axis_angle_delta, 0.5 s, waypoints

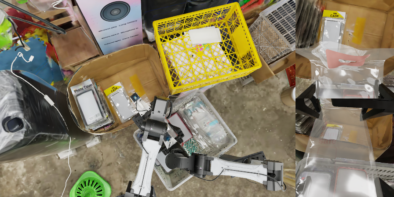R 294 97 900, 83 29 -48, 35 -93 4, 94. L 403 146 931, 45 15 -88, 37 -93 2, 81. Camera 279 167 1857, 18 -5 -98, -28 -96 0

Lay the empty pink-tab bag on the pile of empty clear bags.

right position: 0.2 0.8 1.3; rotation: 0.68 -0.52 0.52 2.5; gripper: 6.2
left position: 0.0 0.0 0.1; rotation: -0.53 -0.40 0.75 0.3; gripper: 7.0
